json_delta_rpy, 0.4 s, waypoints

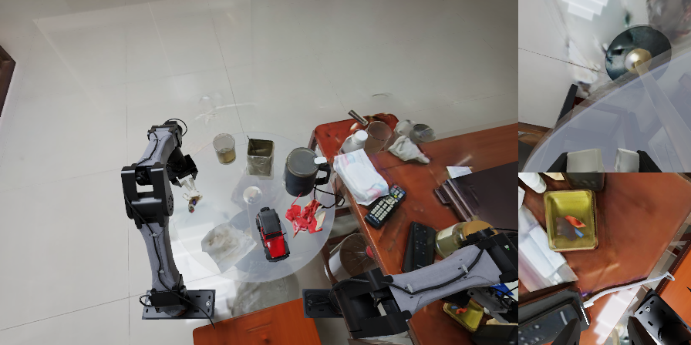R 14 -452 203, -24 -23 -94, -71 70 1, 40. L 413 268 15, -12 -8 -99, 53 -85 1, 52. Camera -41 16 898, 48 -2 -87, -1 -100 2

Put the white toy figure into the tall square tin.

{"right": {"position": {"x": 0.0, "y": 0.1, "z": 0.0}, "rotation": {"roll": 0.0, "pitch": -0.1, "yaw": 0.0}, "grip": 0.42}, "left": {"position": {"x": 0.1, "y": 0.1, "z": 41.6}, "grip": 0.46}}
